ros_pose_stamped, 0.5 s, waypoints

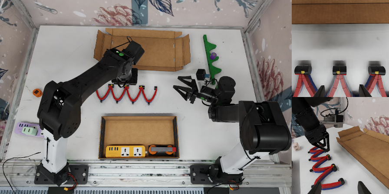R 352 -155 124, 44 89 -10, 88 -46 -15, 49. L 387 64 71, 23 1 -97, -4 -100 -2, 45. Camera -12 -4 847, 38 -2 -92, 0 -100 2
right_pose: {position: {x: 0.3520, y: -0.1552, z: 0.1239}, orientation: {x: -0.660, y: -0.341, z: -0.541, w: 0.395}}
right_gripper: {position: 0.0492}
left_pose: {position: {x: 0.3874, y: 0.0641, z: 0.0709}, orientation: {x: -0.993, y: 0.019, z: -0.117, w: 0.006}}
left_gripper: {position: 0.0452}

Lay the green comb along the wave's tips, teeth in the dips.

right_pose: {position: {x: 0.3943, y: -0.2043, z: 0.1163}, orientation: {x: -0.807, y: -0.161, z: -0.490, w: 0.287}}
right_gripper: {position: 0.0500}
left_pose: {position: {x: 0.3704, y: 0.2010, z: 0.1020}, orientation: {x: -0.971, y: -0.148, z: -0.181, w: 0.044}}
left_gripper: {position: 0.0460}
